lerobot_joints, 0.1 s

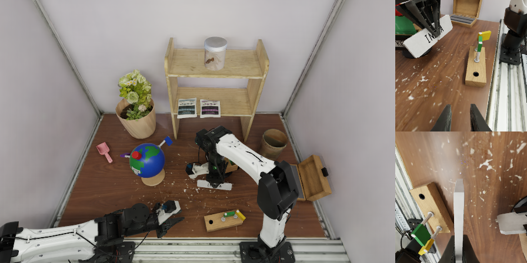R joints 37 105 92 -86 -8 -47, 221 -110 129, -25 0 -97, 96 -13 -25, 6. L joints -70 47 14 7 -1 0, 101 26 120, 31 -85 -43, -94 -34 -1, 25. Camera -125 -42 883, 64 0 -77, 0 -100 0
{"right_j1.pos": 36.6, "right_j2.pos": 104.6, "right_j3.pos": 91.6, "right_j4.pos": -86.3, "right_j5.pos": -8.3, "right_j6.pos": -46.6, "right_grip.pos": 6, "left_j1.pos": -70.5, "left_j2.pos": 46.8, "left_j3.pos": 14.4, "left_j4.pos": 6.9, "left_j5.pos": -0.9, "left_j6.pos": 0.0, "left_grip.pos": 26}

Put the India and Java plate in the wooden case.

{"right_j1.pos": 30.6, "right_j2.pos": 101.2, "right_j3.pos": 89.0, "right_j4.pos": -90.3, "right_j5.pos": -8.7, "right_j6.pos": -43.9, "right_grip.pos": 0, "left_j1.pos": -70.5, "left_j2.pos": 46.8, "left_j3.pos": 14.4, "left_j4.pos": 6.9, "left_j5.pos": -0.9, "left_j6.pos": 0.0, "left_grip.pos": 27}
